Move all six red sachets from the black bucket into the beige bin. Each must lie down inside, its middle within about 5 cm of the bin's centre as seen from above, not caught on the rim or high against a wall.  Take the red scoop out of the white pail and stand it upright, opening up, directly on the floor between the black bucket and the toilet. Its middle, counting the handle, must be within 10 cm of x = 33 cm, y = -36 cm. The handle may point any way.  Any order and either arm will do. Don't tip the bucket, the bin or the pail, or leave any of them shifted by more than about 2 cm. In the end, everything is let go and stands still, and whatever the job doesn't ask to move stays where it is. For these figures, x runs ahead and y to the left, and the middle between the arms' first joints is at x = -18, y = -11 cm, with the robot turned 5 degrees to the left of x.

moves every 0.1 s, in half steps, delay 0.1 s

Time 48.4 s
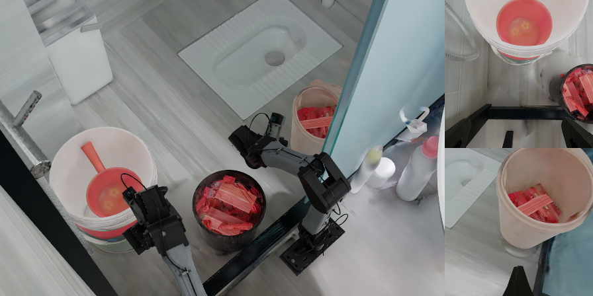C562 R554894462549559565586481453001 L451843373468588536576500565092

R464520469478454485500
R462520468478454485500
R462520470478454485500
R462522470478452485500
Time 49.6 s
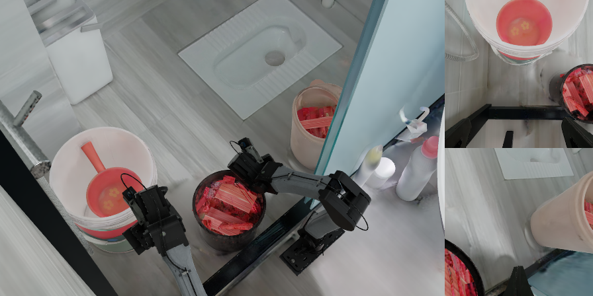C562 R537900449511573568587460529001 L451843373468588536576500565092

R469520475478450487500
R469520477478448487500
R473520480478448487500
R462534472481458489500
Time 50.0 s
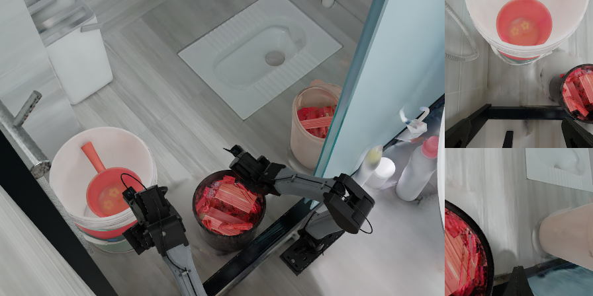C562 R532902446499579561574459554001 L451843373468588536576500565092

R451550463483468490500
R462548468487482492500
R471566478487492492500
R473576492491500493500
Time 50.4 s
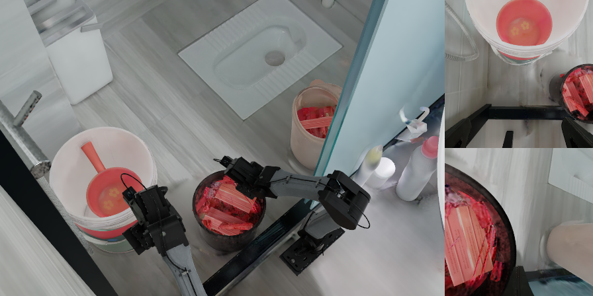C562 R525907442493583556562459568001 L451843373468588536576500565092

R475592492489502490500
R489570492491504493500
R496560499494506497500
R495554505496506499500
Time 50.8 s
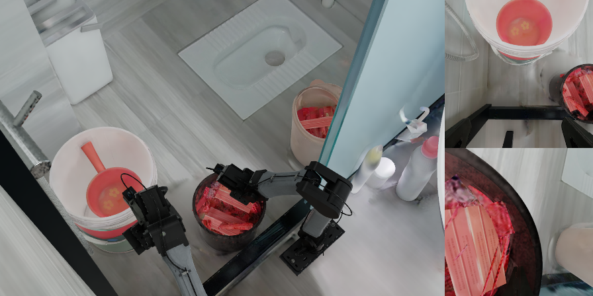C562 R521918442495585553558459570001 L451843373468588536576500565092

R499560506494506497500
R506546503494504497500
R506540503496504497500
R503536505496504499500
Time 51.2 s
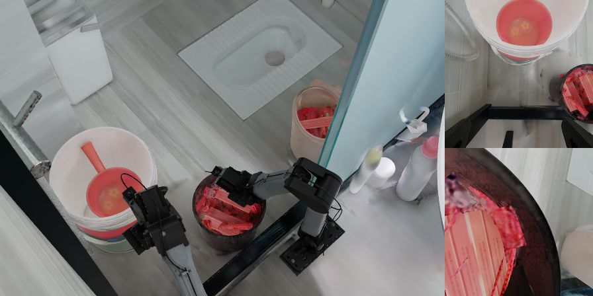C562 R520924442495584553559459570001 L451843373468588536576500565092

R505540505494504497500
R507538505495504495500
R505536505494504497500
R507534505494504497500
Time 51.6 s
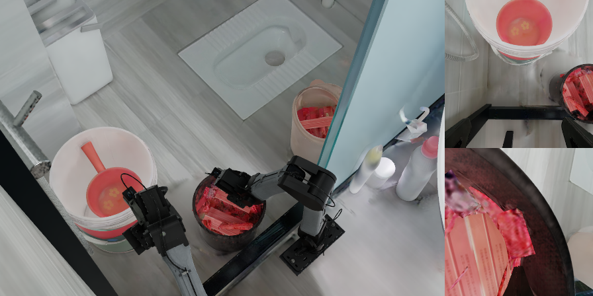C562 R519927443495584554559459570001 L451843373468588536576500565092

R509534505496504497500
R509532505494504497500
R512528504494504497500
R510522503494504497500
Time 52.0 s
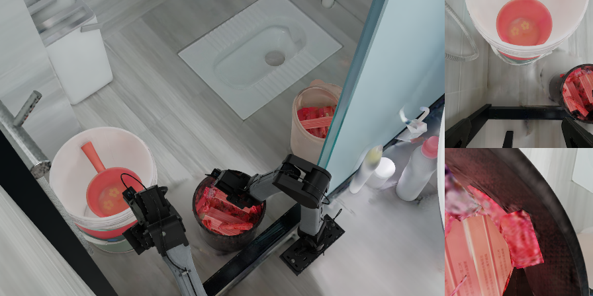C562 R519930443495584554559459570001 L451843373468588536576500565092

R508518503494504497500
R508518503494504497500
R508518503494504497500
R508518503494504497500
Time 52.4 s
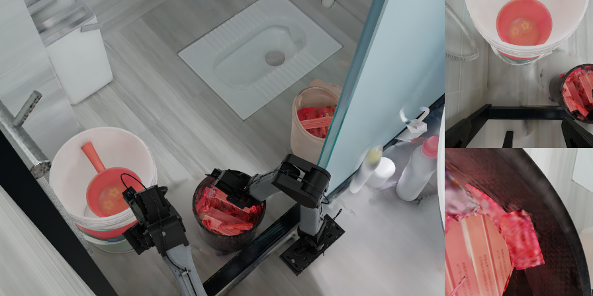C562 R519931443495584553559459570001 L451843373468588536576500565092

R504512503
R497504504
R497504504
R497504504
R498504502
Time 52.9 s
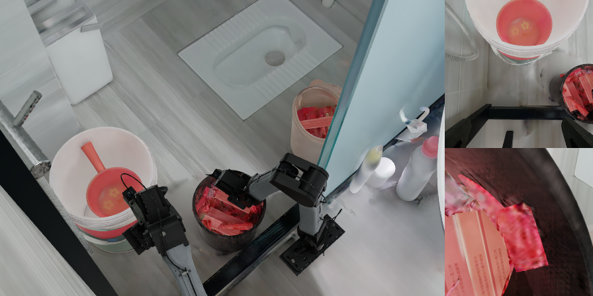C562 R520932443497585552559459570001 L451843373468588536576500565092

R498504502
R498504500
R498504498
R500504498
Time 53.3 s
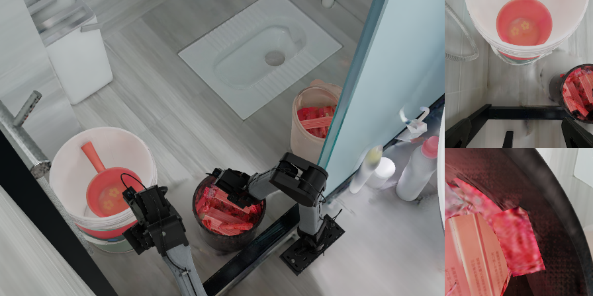C562 R520932444497585553559459569001 L451843373468588536576500565092

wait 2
R494502487
R489498476
R489498478
R486500474
R484500471
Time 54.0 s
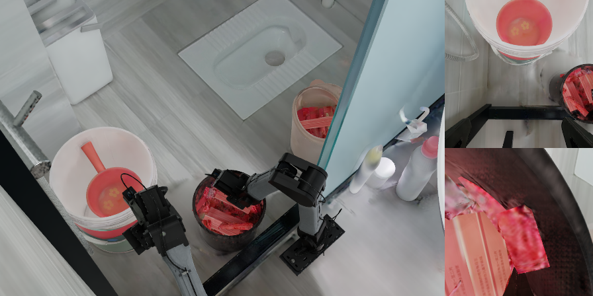C562 R520932443498585552560459569001 L451843373468588536576500565092

R482498469
R483498475
R483498477
R483498475
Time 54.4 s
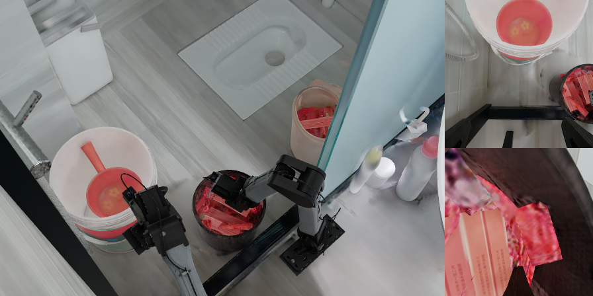C562 R519932441499585553560458568001 L451843373468588536576500565092

R482498471
R482498471
R483498477
R486498484
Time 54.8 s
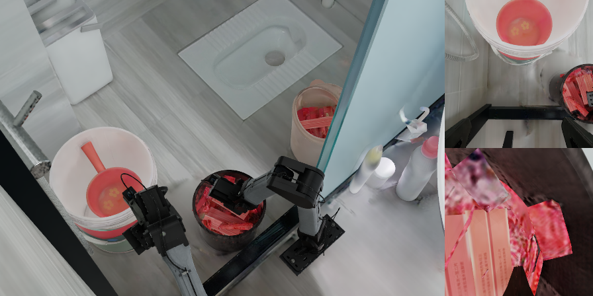C562 R517932438499585553560458568001 L451843373468588536576500565092

R488498486
R488498486
R488498486
R488498486
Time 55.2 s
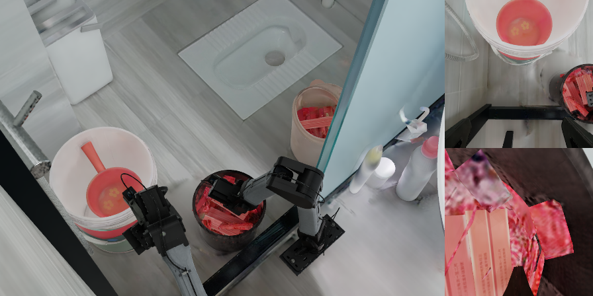C562 R517932438499585553560458568001 L451843373468588536576500565092

R492498489
R495498493
R495498495
R495498495
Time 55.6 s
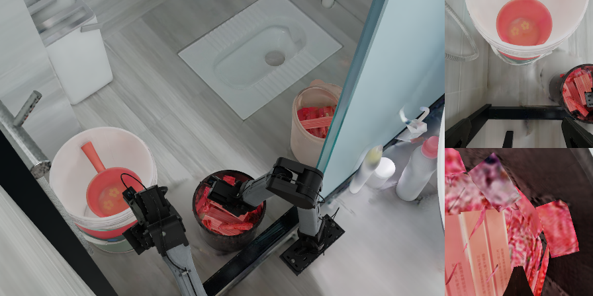C562 R516932437498585553560459569001 L451843373468588536576500565092

R496498497
hold
hold
hold
R498478500503498508540
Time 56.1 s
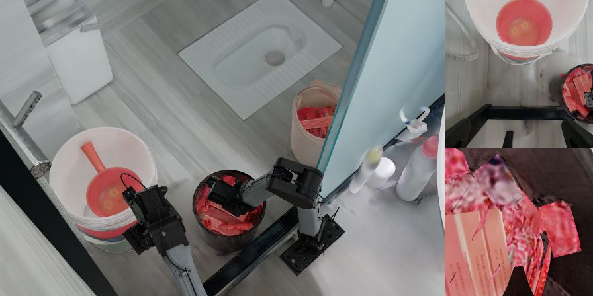C562 R516932437498585552560459569001 L451843373468588536576500565092

R498458500508498517540
R491456493501496522530
R491458495501496522512
R472472496492490525505
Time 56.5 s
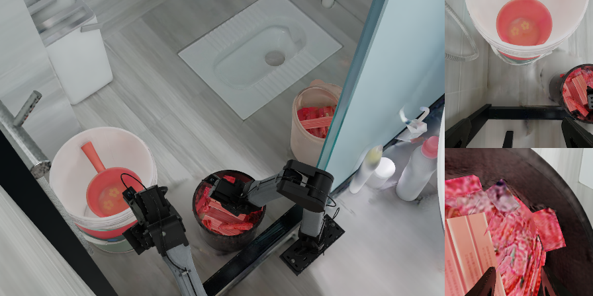C562 R513927436489585552562465570049 L451843373468588536576500565092

R458486494484486526500
R451498491478480525500
R444498494476480527500
R438496497474478527500
